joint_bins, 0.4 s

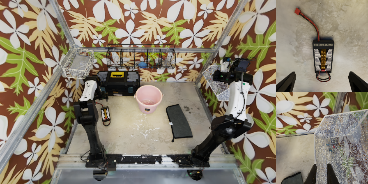R joints -25 106 126 -59 -13 -10, 460 -470 364, 77 -10 -63, -15 -99 -1, 15. L joints 8 122 113 -82 1 -10, 402 365 126, -2 -1 -100, 30 -95 0, 89. Camera -117 66 894, 63 0 -78, 0 -100 0

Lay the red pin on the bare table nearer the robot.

117 158 146 131 113 127 39 128 128 128 128 128 128 243
